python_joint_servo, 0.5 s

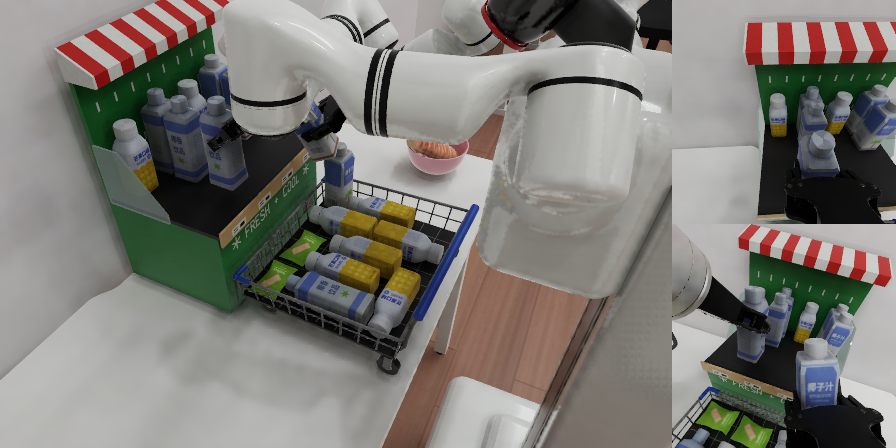R joints 77 81 -157 -128 26 93 -261, 410 -92 291, 76 6 -64, 28 -93 24, 48. L joints -82 -84 141 100 -39 -82 -94, 490 49 322, 73 -5 -68, -6 -100 0, 46. Camera 6 646 783, 33 -68 -65, -90 -44 0
right.servo_j([1.348, 1.414, -2.742, -2.226, 0.460, 1.626, -4.559])
right.gripper.move(0.048)
left.servo_j([-1.426, -1.466, 2.468, 1.748, -0.682, -1.439, -1.639])
left.gripper.move(0.046)

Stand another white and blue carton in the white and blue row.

right.servo_j([1.116, 1.500, -2.906, -2.113, -0.088, 1.681, -4.339])
right.gripper.move(0.007)
left.servo_j([-1.528, -1.641, 2.486, 1.459, -0.650, -1.411, -1.636])
left.gripper.move(0.002)
